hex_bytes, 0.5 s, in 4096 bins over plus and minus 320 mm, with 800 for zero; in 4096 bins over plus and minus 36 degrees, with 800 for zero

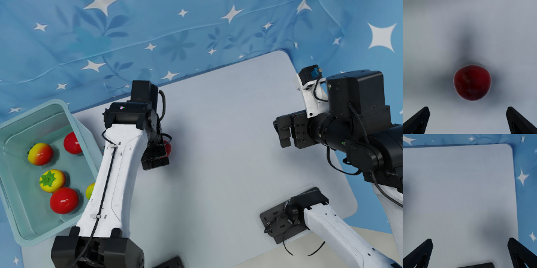R 215 510 174, -14 87 47, 96 0 28, 94. L -133 660 142, -1 100 -1, -26 1 97, 94. Camera 754, 0 96 26, 100 0 0

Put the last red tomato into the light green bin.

8008008008008008000147FE7FD80C7F27EE80600D
